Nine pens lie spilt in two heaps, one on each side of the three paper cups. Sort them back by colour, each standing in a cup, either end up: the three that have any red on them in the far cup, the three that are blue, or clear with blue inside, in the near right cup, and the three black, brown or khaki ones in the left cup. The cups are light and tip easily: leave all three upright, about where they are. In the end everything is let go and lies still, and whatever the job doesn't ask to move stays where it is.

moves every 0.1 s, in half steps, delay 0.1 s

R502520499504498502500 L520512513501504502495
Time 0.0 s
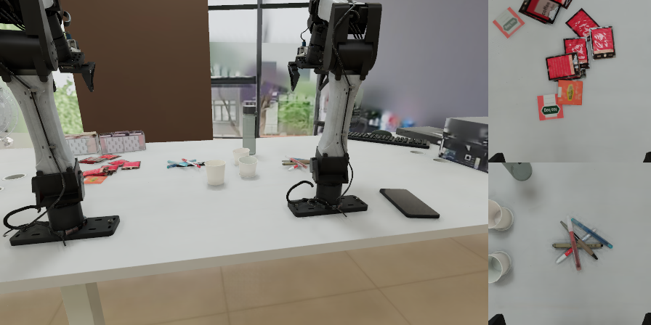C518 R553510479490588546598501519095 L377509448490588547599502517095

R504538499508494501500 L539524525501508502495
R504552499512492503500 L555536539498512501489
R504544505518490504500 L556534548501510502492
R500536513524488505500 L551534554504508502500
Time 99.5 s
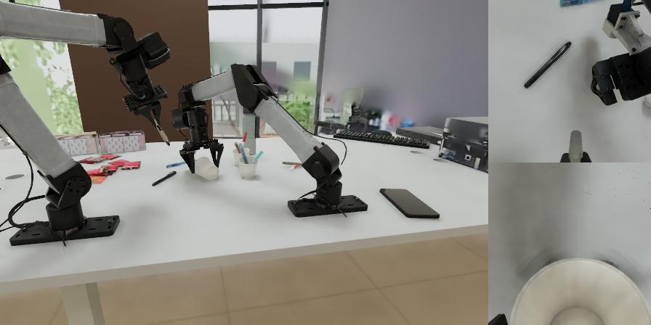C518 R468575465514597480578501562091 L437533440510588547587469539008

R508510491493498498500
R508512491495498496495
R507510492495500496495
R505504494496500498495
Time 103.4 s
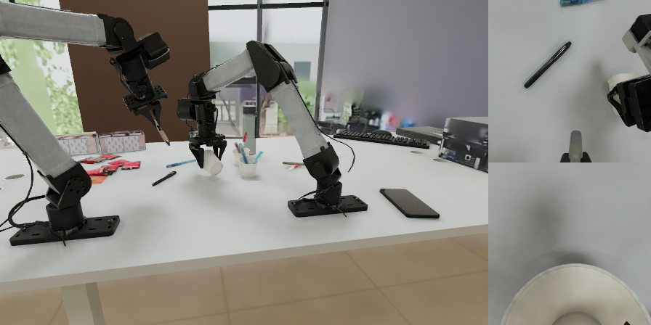C518 R473570461501600502579498561063 L437533440510588547587469539008

R467468520558506549500
R466462521560506552500
R464454522561506554500
R464450522560506555500
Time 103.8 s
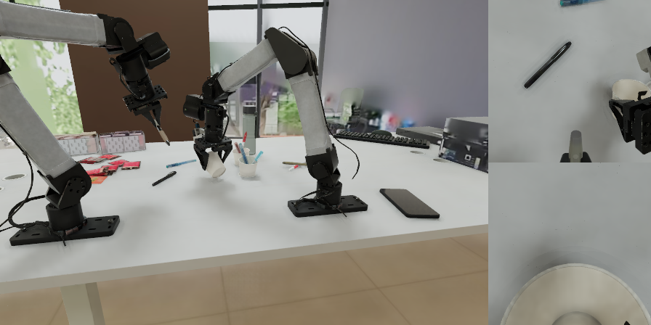C518 R475571459489597521580496560063 L437533440510588547587469539008

R466450521560508555500
R469448519560508555500
R471450515558510556500
R472448513558510556500
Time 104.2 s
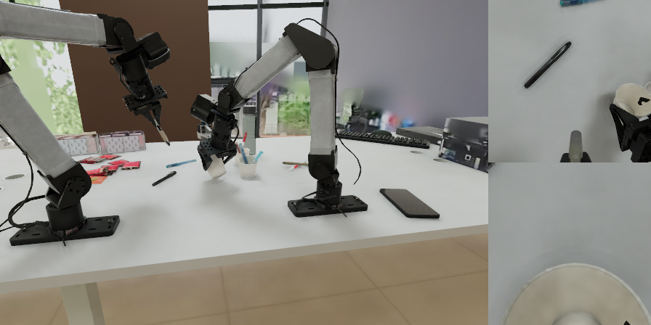C518 R476571457472585545580495559063 L437533440510588547587469539008

R477448513558508556500
R481448512558508554500
R483452511554508552500
R481450512548508546500
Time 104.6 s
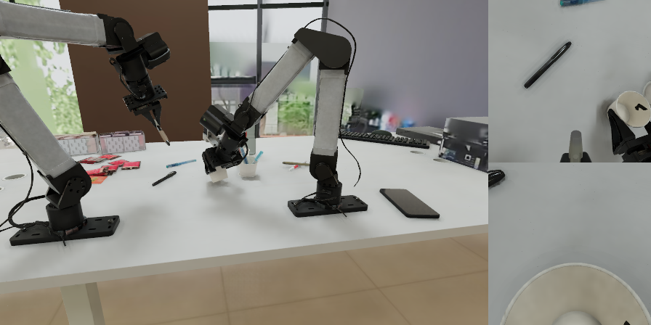C518 R477573455461568562582494558063 L437533440510588547587469539008

R486456511540506543500
R486460511532506536500
R489462508531504534500
R492464503533504533500
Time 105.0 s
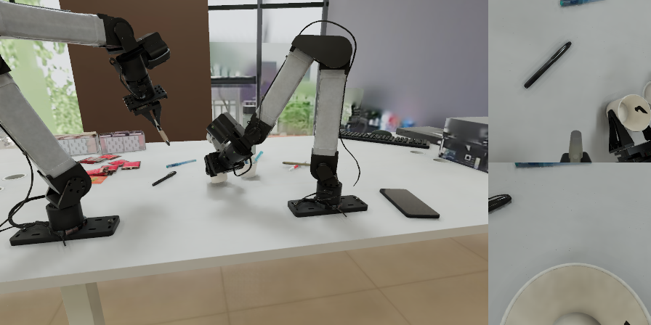C518 R477573455455555571583495556063 L437533440510588547587469539008

R497464500533504533500
R497462500530504533500
R495460504521504527500
R496458508513504523500
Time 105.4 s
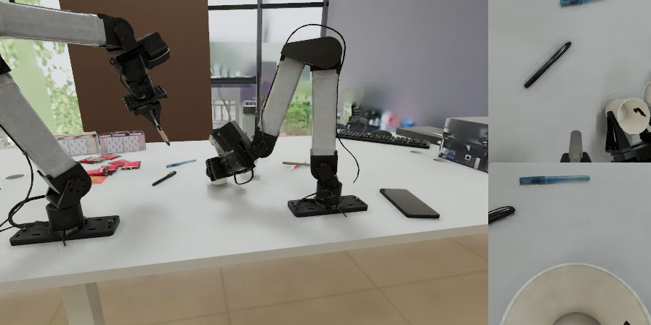C518 R478574454452544576583495555063 L437533440510588547587469539008

R496460508510504520500
R498464507508504517500
R498466504508504517500
R499468506507502515500
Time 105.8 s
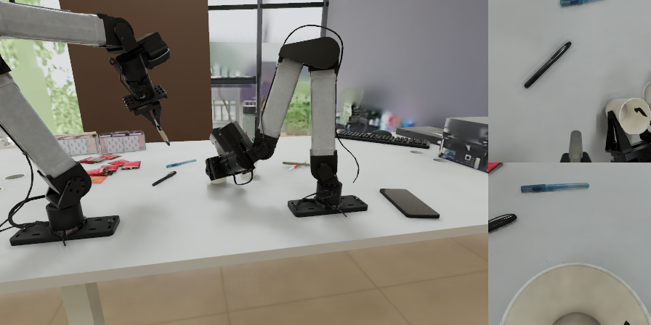C518 R478573455451542577584497555063 L437533440510588547587469539008

R499468506507502515500
R498468504507502515500
R497468502507502515500
R497468502507502515500
R498468504507502515500
R498468504507502515500
R498468504507502515500
R498468504507502515500
R498468504507502515500
R498470504507502515500
R497474502507502512500
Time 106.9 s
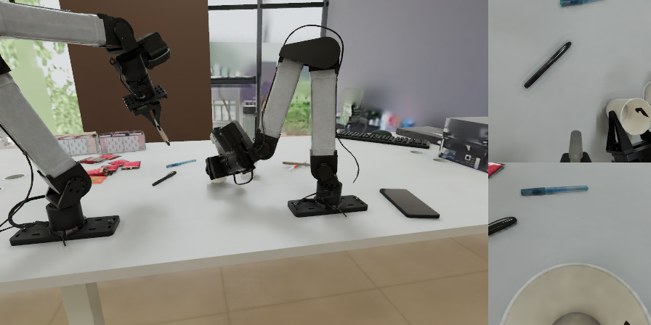C518 R478571455451540577584498554063 L437533440510588547587469539008

R497480502504502509500
R498486501502500506500
R498490501
R497490500
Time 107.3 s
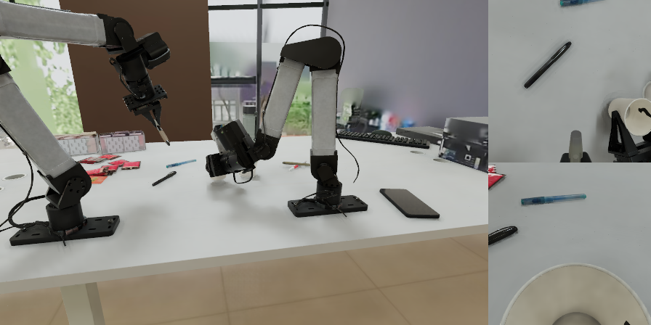C518 R478570455450538578584499554063 L437533440510588547587469539008

R497492500
R496492498
R497492500
R497492500
R497492500
R498492497
R498492497
R496494498
hold
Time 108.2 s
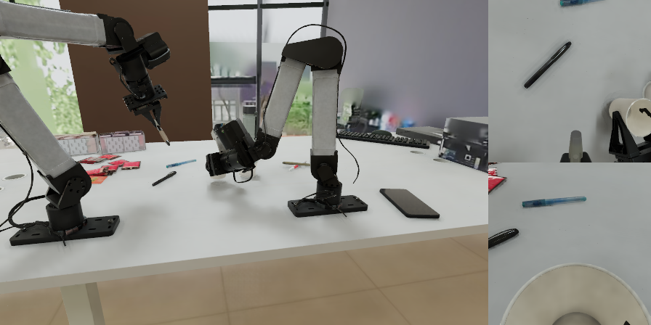C518 R477569455450537578584500554063 L437533440510588547587469539008

hold
R497510500
R496524498498498504500
R498530497
R499534496
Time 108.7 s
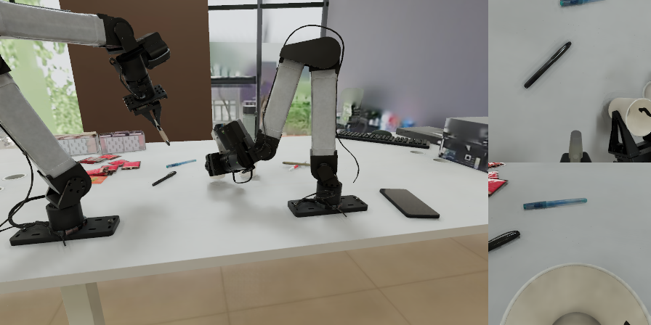C518 R477571455450537578584500554063 L437533440510588547587469539008

R498522497
R493516498
R495516496
R495518496
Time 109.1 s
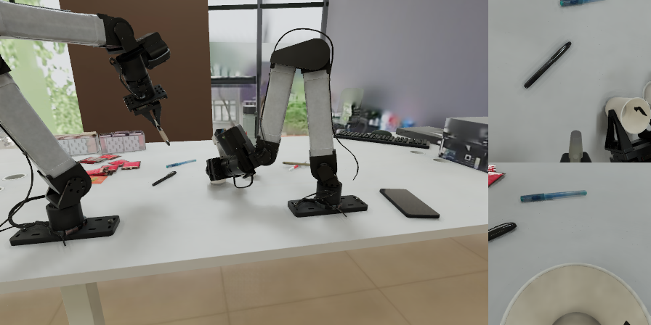C518 R477573455450536579584501554063 L437533440510588547587469539008

R498518497
R499518498
R499514496498498501514
R499512496
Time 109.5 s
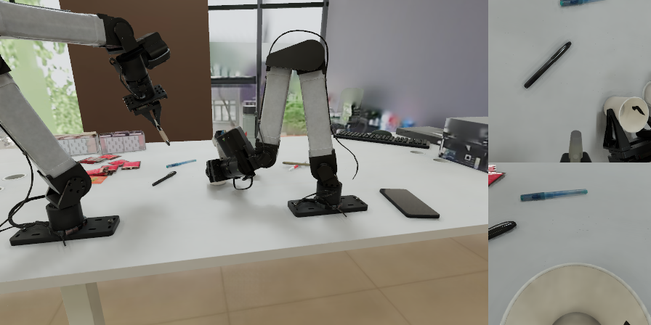C518 R477574455449536579584501554068 L437533440510588547587469539008

R499512496497498500496
R499512498497498500495
R500512497497498500495
R499514496
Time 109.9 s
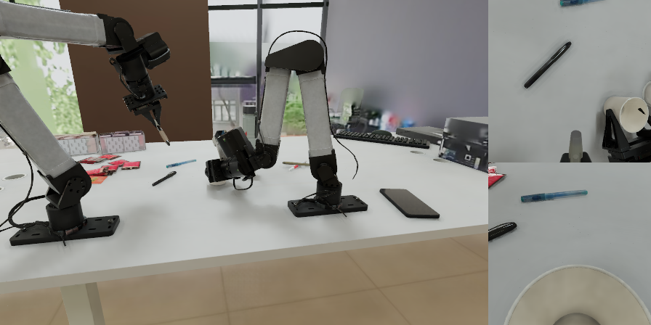C518 R477574455449535579584502554069 L437533440510588547587469539008

R499514496
R499514496
R500514497
R499514496
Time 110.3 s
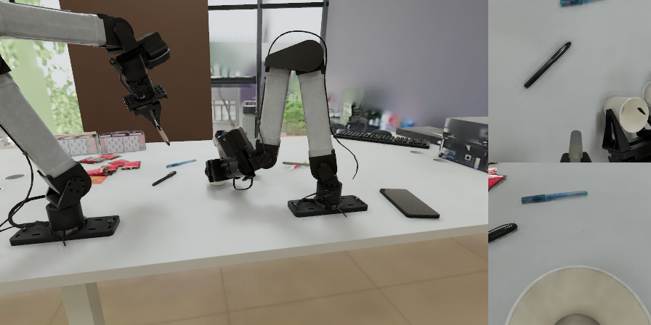C518 R477574455449535579584502554067 L437533440510588547587469539008

R499514496
R499514496
R499514496498498497514
R499514496498498497514
R499514496498498497508
R500512497
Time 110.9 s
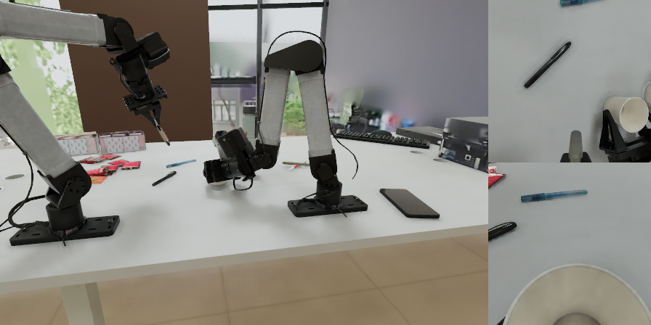C518 R477574455449535579584502554080 L437533440510588547587469539008

R500510497
R499510498
R499510498496498498512
R500510497497498500512
R499510496499498498507
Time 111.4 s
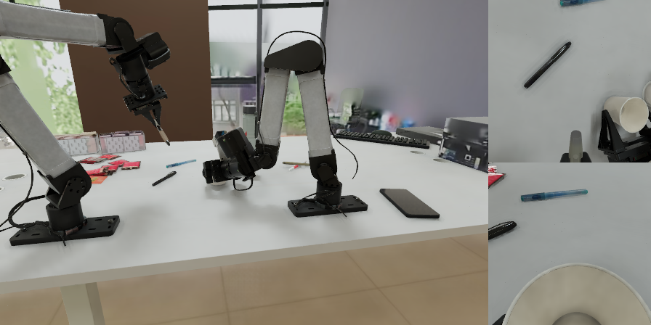C518 R477574455449535578584502554091 L437533440510588547587469539008

R499510496
R498510497
R499510498
R499508498
